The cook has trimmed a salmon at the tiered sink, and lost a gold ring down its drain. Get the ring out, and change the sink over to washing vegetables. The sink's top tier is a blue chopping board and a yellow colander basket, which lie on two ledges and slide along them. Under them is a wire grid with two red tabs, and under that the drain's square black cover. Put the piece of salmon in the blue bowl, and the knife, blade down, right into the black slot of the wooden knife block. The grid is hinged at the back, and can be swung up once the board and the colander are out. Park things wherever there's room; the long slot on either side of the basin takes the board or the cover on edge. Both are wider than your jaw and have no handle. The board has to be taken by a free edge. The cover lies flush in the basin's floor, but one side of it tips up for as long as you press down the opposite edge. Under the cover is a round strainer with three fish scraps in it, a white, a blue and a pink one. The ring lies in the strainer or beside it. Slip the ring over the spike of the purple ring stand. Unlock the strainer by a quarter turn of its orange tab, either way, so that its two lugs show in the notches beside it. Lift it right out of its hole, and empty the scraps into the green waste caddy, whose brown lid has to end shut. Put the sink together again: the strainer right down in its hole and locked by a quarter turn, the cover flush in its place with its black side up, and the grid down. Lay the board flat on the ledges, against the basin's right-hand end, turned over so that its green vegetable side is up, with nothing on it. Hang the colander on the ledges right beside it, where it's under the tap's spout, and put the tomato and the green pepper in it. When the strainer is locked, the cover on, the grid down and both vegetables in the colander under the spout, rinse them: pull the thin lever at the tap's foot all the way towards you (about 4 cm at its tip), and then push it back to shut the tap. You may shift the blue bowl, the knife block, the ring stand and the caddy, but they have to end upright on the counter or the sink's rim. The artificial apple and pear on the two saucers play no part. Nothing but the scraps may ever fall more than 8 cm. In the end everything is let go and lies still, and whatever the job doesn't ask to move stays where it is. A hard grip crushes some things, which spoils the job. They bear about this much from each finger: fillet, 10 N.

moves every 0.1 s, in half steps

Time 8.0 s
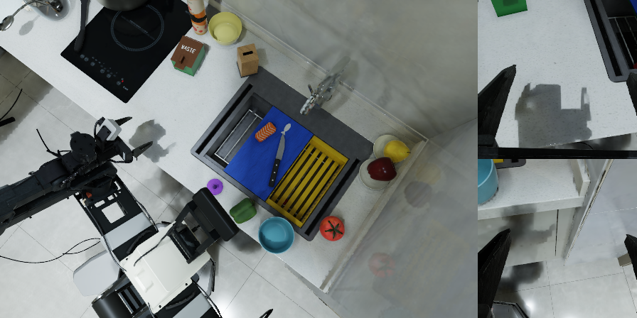C579 R532744186564553556567498426094 L430739320566544561569497428093

L530510504487512507463
L562520509474522513463
L598538509464524523477
L619550508461526530494
L638560510468518533500
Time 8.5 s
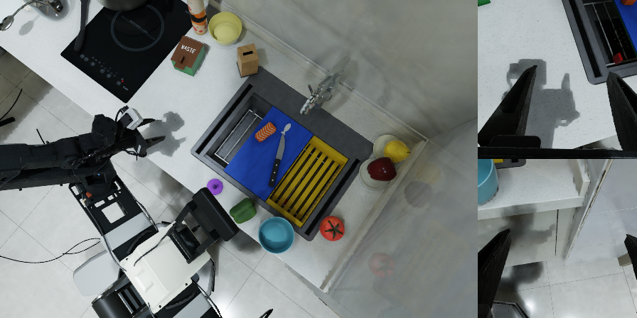C579 R532744186564553556567498426094 L444741322570557544560488421058

L659566506473514534500
L674574500478510534500
L685582496484506533500
L691588491491502531500
L694592488498500529500
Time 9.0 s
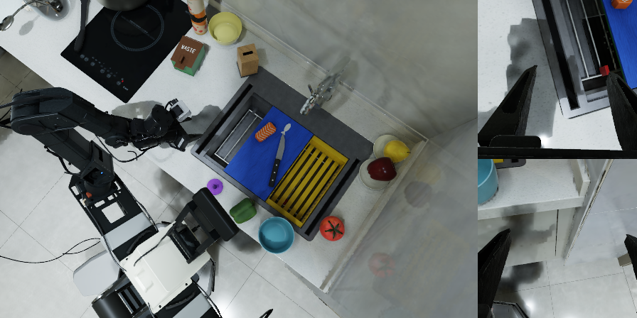C579 R532744186564553556567498426094 L472748325562570536560488421058

L693594485500498526500
L687594483504496521500
L677594483506494518500
L660592482506496515500
L623580483506498512500
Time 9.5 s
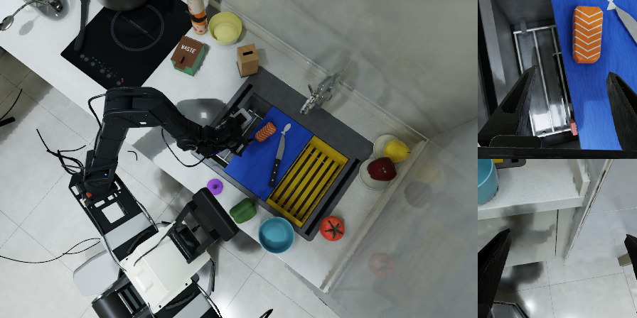C579 R532744186564553556567498426094 L510761324554573542565496424058

L590564487505498509500
L543542491502498507500
L515522494
L500512497
L501504498
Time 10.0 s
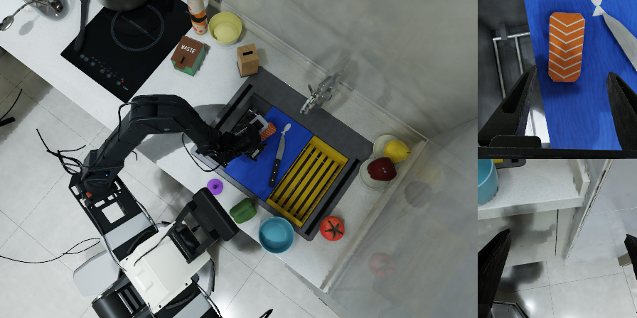C579 R532744186564553556567498426094 L518767323551574544566498425058

L502502501
hold
hold
hold
hold
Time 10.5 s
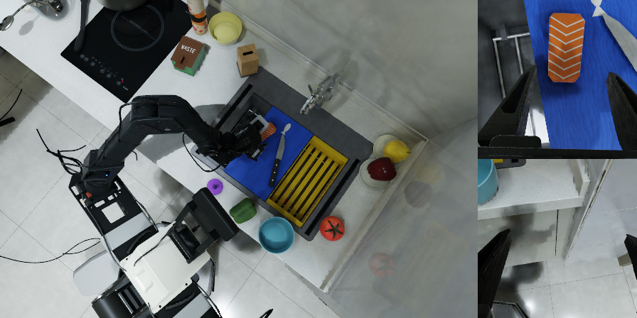C579 R532744186564553556567498426094 L518767323551574544566499425058

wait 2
L514520514
L529542528
L534556535502500501495
L532558533500500503495
L519538518499500502494
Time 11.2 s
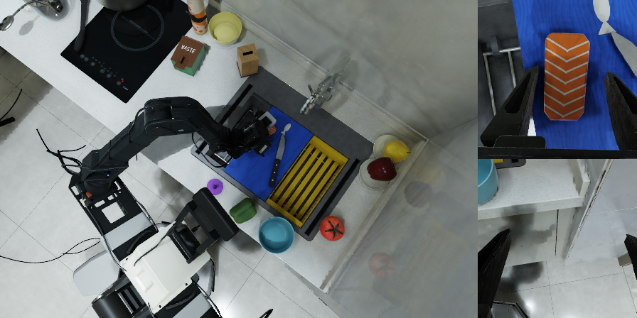C579 R532744186564553556567498426094 L525775328551574544566499425054

L507518508500498500494
L501506498500500500494
L500500500500500500494
L502498501500500500494
L502498501500500500494
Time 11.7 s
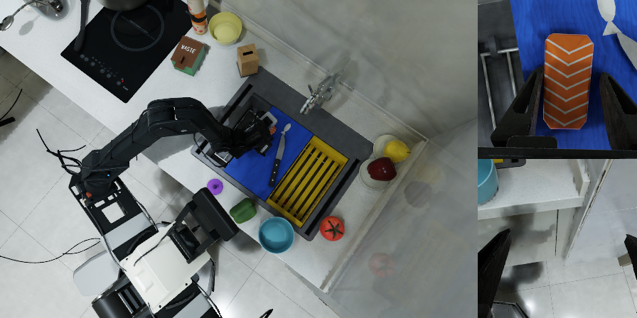C579 R532744186564553556567498426094 L525777329550574544566499425045

L502498501501500498494
L500500500500500500494
L498500499500500500494
L500500500500500500494
L500500500500500500494
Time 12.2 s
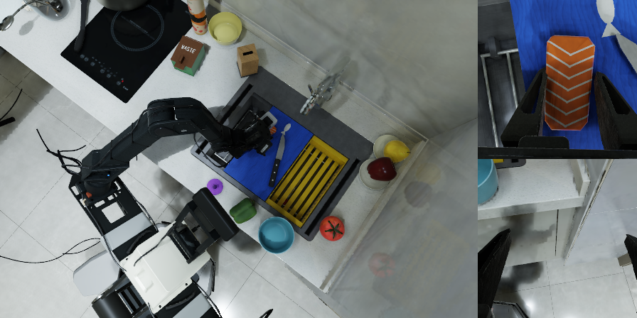C579 R532744186564553556567498426094 L526777329551574544567499425036

hold
hold
hold
L500500500500500500507
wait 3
L499468494500502500500
L500434490499504502500
L505416468499512504500
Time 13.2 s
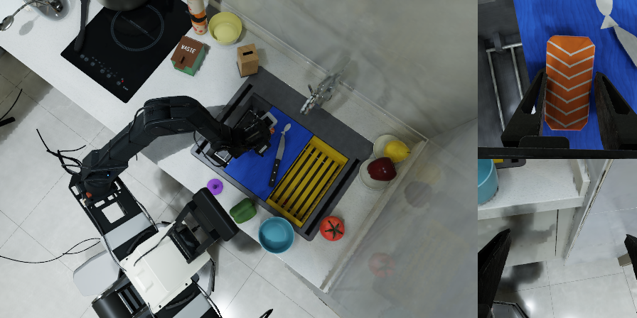C579 R532744186564553556567498426094 L524772327548577542564502423036

L513410449498520503500
L512424408494532508500
L511438381494538511500
L513446359493540509500
L511454355493538509500
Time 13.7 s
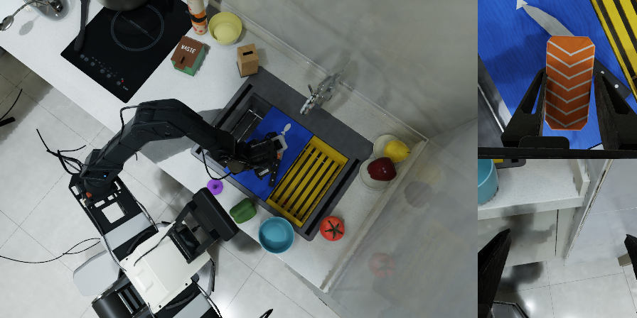C579 R532744186564553556567498426094 L526758304551582526543502410036

L512462353494538508500
L512470351497538508500
L508482348497540508500
L509490344495542509500
L513512346496542512500
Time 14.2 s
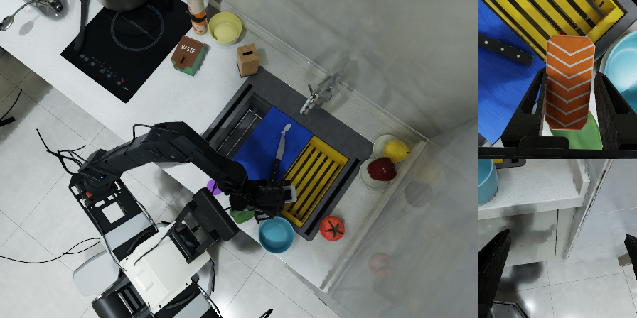C579 R532744186564553556567498426094 L529749266550586504508500400036

L517530347496540512500
L516554374501530511500
L514568399503522510500
L506552441501512508500
L498528473501504506500
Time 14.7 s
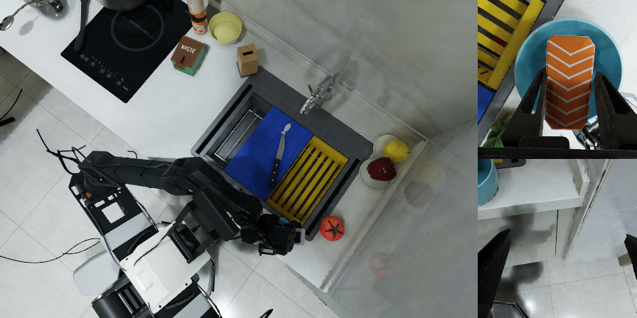C579 R532744186564553556567498426094 L532759244544590495489500401036

L499508492
L501496496
L501496496
L501496496
hold
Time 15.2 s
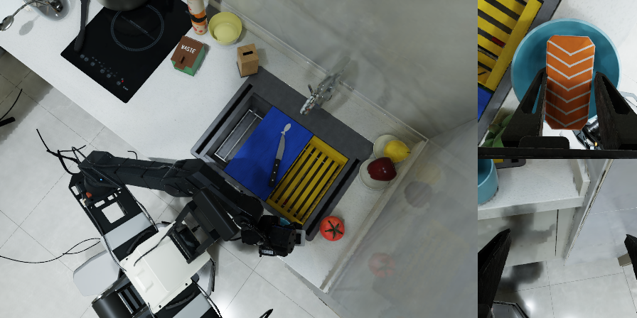C579 R532744186564553556567498426094 L532758243544590495489500401036

hold
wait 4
L502538501
L503576502
L498588506
L498578512
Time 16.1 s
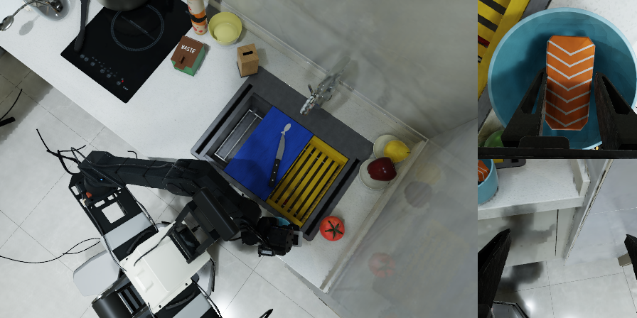C579 R532744186564553556567498426094 L532769242544590494489499401036

L499542504500500500514
L499516504500500500514
L502504504500500500509
L502500504
L502500504
L502500504
L502500504
L502500504
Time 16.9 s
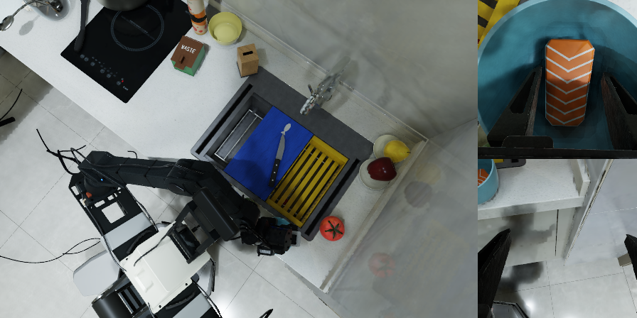C579 R532744186564553556567498426094 L532774242544590494488499401049

L502500504
hold
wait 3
L485468503
L468436505
L461418520500498497500
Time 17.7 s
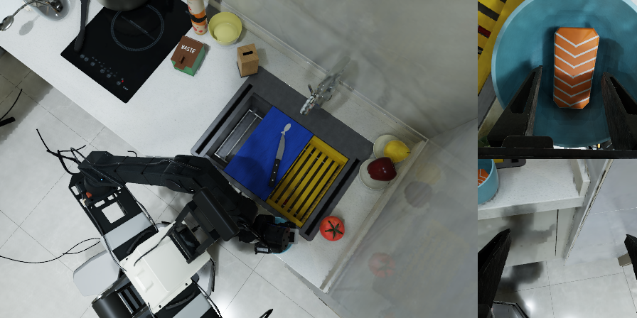C579 R532744186564553556567498426094 L528768244543590495488500401049

L461416533497498495500
L463436575495492493534
L465450608493488492533
L466462639495484491520
L466468652493482489500
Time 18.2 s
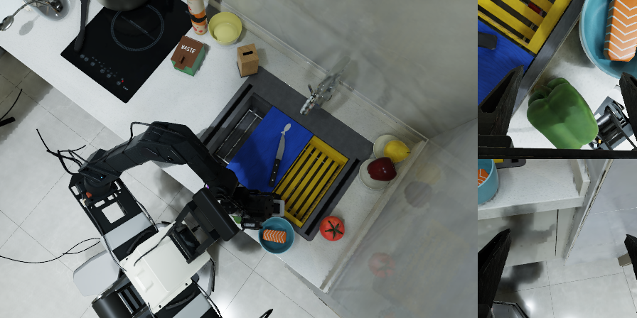C579 R532744186564553556567498426094 L519759265547588494494496400081

L465472656494482488500
L465476656497482488500
L466480655501480486500
L466484655502480484500
L465486653502480484500
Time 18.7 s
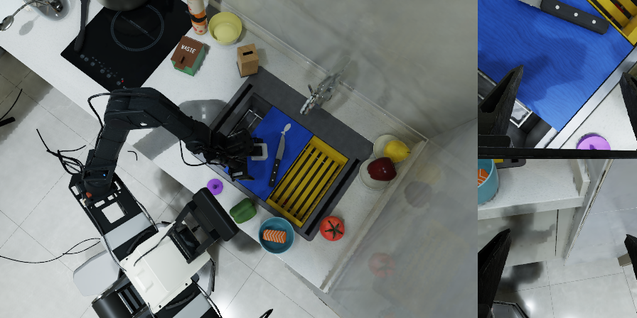C579 R532744186564553556567498426094 L512756301556583498507493400081

L465488653505478484500
L464488651509476482500
L463492649511476483500
L463496649509476482500
L464498651509476482500
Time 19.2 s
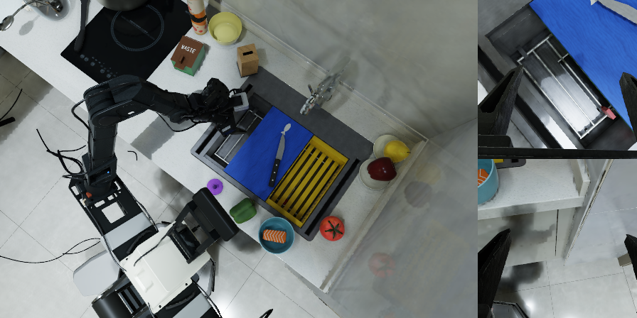C579 R532744186564553556567498426094 L505754334568573512522496402081

L464502651509478482500
L467504647508480481500
L470512650508484481500
L477514651509490479500
L485518631509500482500
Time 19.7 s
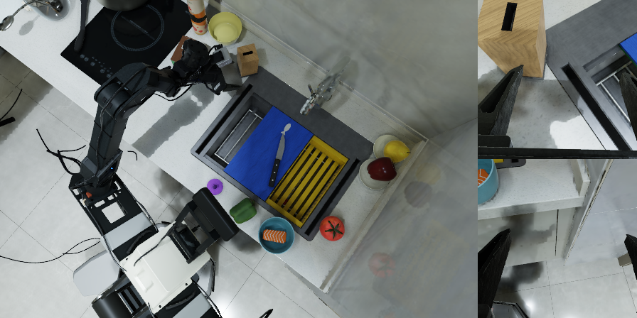C579 R532744186564553556567498426094 L499751373580554526531498405081

L490522609508506486500
L493524561504502495500
L494522523
L500514500
L501506498
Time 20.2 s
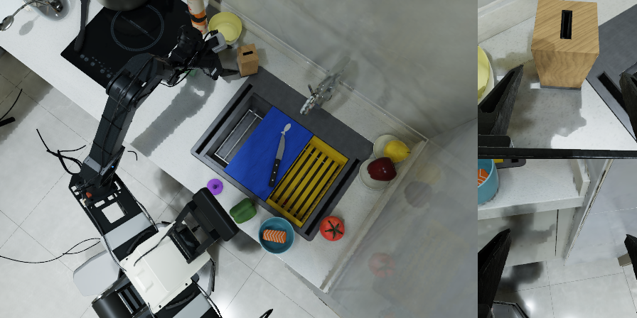C579 R532744186564553556567498426094 L498753384583550526530500405081

L501504498
L501504498
L501504498
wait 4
L527516511500506500500
L555534524500510500500
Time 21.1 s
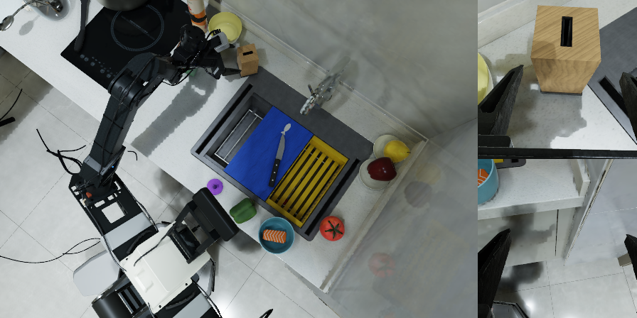C579 R532744186564553556567498426094 L500754384583549526529501404081

L565548524497508500500
L561556520
L535540510498502503460
L513522503499502502460
L499508502499500502460
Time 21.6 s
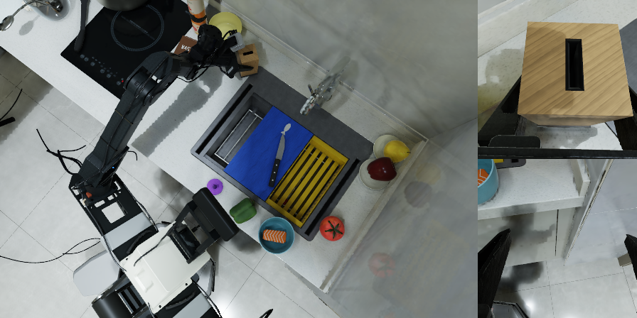C579 R532744186564553556567498426094 L511761388584549522525500403058

L499500502500500500460
L499500502500500500460
L499500502500500500460
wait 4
L503490500500514500490
L503480500500530500490
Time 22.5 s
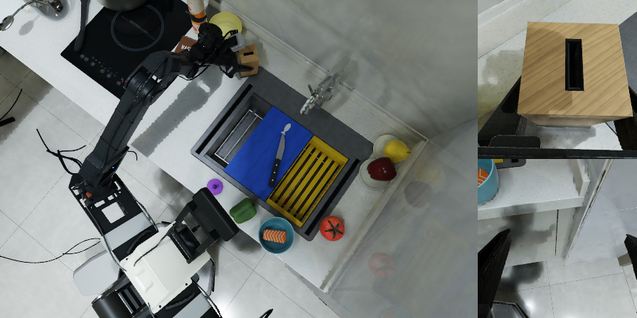C579 R532744186564553556567498426094 L511761388585550518521500402058

L503482505498542499490
L504488511500548497490
L504500514502536497490
L504512514502520497490
L504510508501510498525
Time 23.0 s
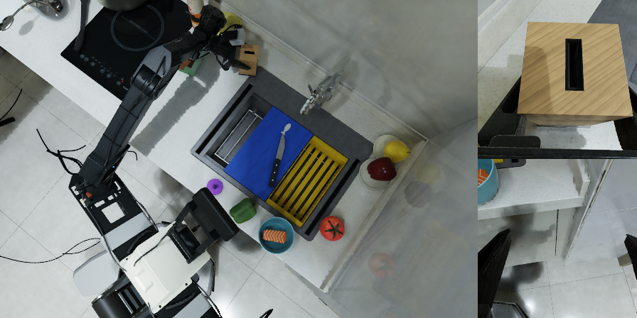C579 R532744186564553556567498426094 L512761388586549489488500401060

L500506503500502500525
L499502502500500500520
L497502500500500500505
hold
hold
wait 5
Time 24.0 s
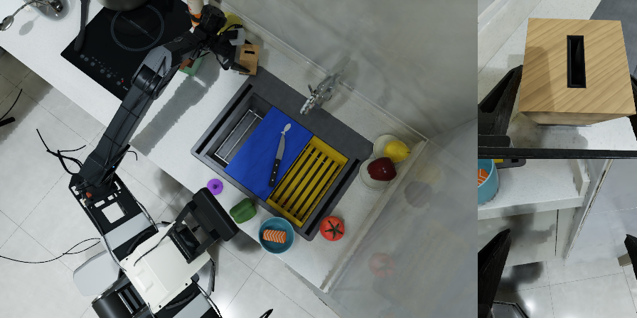C579 R532744186564553556567498426094 L512762388586549489487500401081

R501506534495482516460 L471482505
R504510569488464534460 L440464508
R502524607477454548461 L422448505506496502500
R499530632471450549480 L423436490510494503500
R500536651466456539492 L445436456518504499460
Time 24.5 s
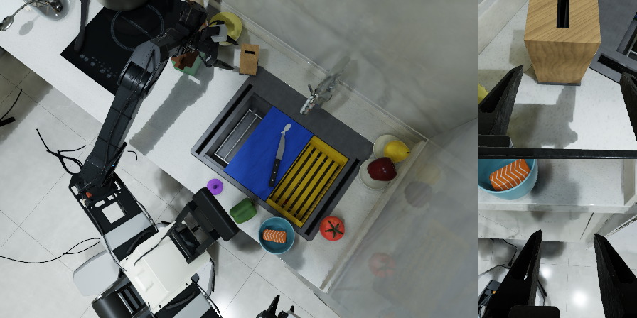C579 R533745203533570563583510445041 L497756388585552491488502401075

R493540669465456534500 L464438436525512494460
R489546681463462524500 L483436399530528485473
R486550681462468516500 L493432374533542478491
R480552679464474510500 L504432360533544475500
R479552670468478505500 L507434360532540477500
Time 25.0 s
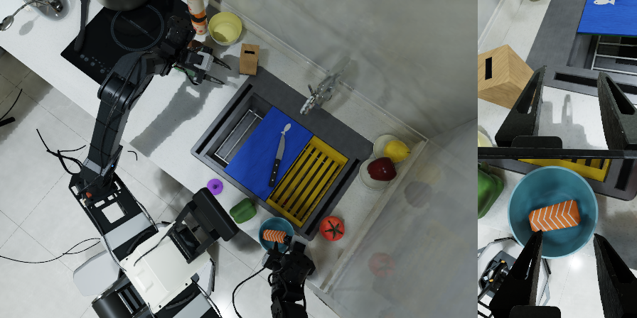C579 R533751241511587549592510462041 L493744362588543479464532412042

R479552655473482502500 L508436358529536477500
R481550643476486498500 L507438357526534477500
R482548642480488497500 L508440355528534474500
R481548643483490496500 L507442357528532474500
R482546622488492496500 L504442357528534471500
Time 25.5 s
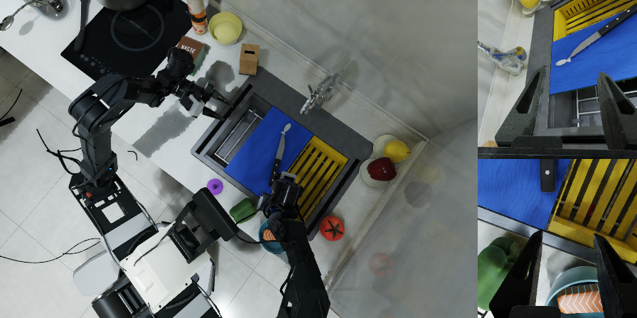C579 R530760275509593535595502470041 L494732328587532462451559436042

R483542602494492495500 L504440357526538467500
R488528554497496498500 L504448380519530469500
R493514522 L502458402514524476500
R496504502 L499476443508514486500
R498500499 L499486476501504496500
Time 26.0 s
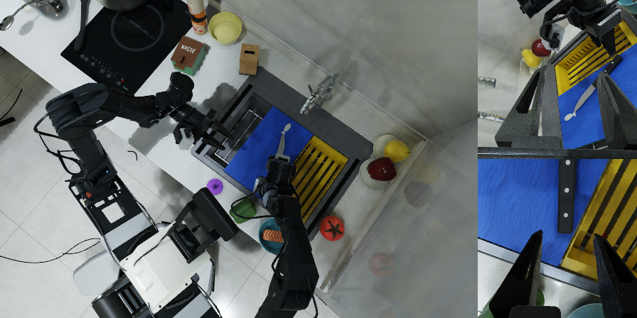C579 R529764284509594533596501472041 L495723306583522449453576456042

L501496496
L500496497
hold
hold
hold
hold
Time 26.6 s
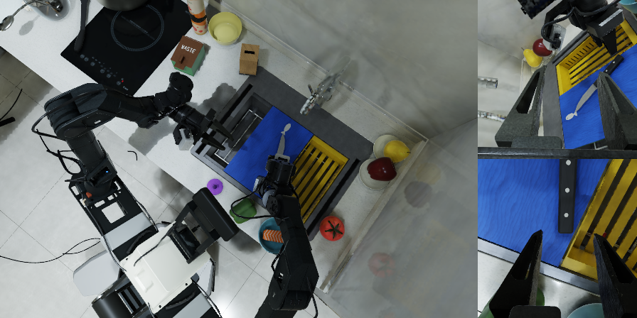C579 R528764284509594533596500472041 L495723305583522449453577456042

hold
R505526509
R508554519
R508576519497502500500
R505586517
R501554511497500500460
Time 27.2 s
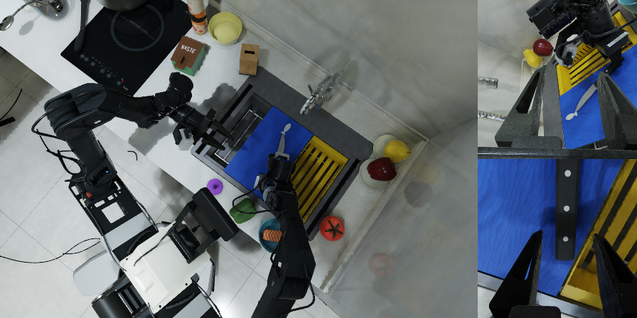C579 R530776288510594533596500472033 L495723305583522449453577456042

R502524504499500502460
R502504501499500502475
R500500503500500500483
R502502501502500501483
R500502500502500501483
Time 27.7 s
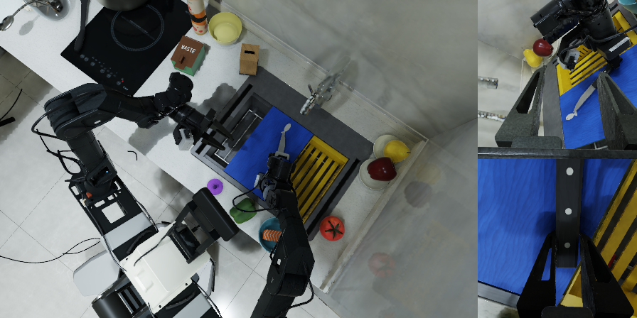C579 R530777289509594533596500471017 L495723305583522449453577456042

hold
hold
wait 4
R500462500502504504490 L523506487
R497424500504506508490 L544512474
R492402507516522528490 L553516466
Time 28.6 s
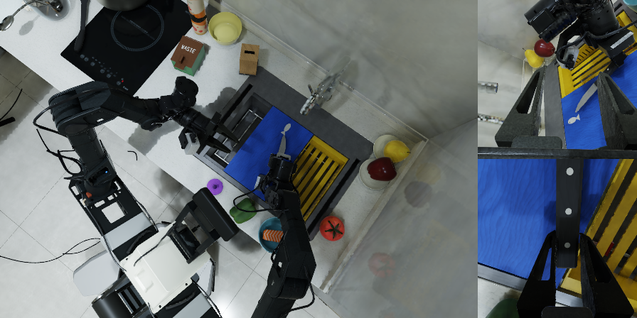C579 R529771287505595532594506468017 L500723303584522451454577456042

R484398513528536548490 L553518463
R483412505528540555490 L532514477
R483428496524542557490 L513510490
R478434493521540560490 L503506500
R475434493521538560490 L503500500
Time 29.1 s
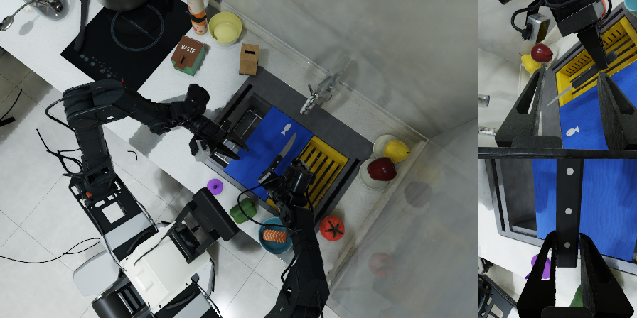C579 R522752289474579556559559445017 L505725299584522450453577456042

R477428494518538561490
R477428494517536562490
R475428496517534562490
R474428494516532564490
R472426493516528567490
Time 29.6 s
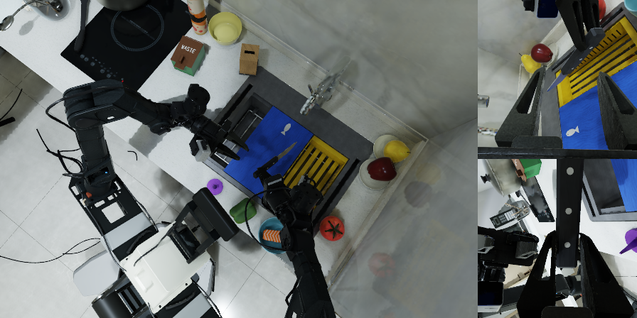C579 R516735289457548577496583445017 L505725299583522449453577456042

R471426492515526568490
R472434493513522561490
R472440493512518556490
R481466495508508529490
R491488495503500505490
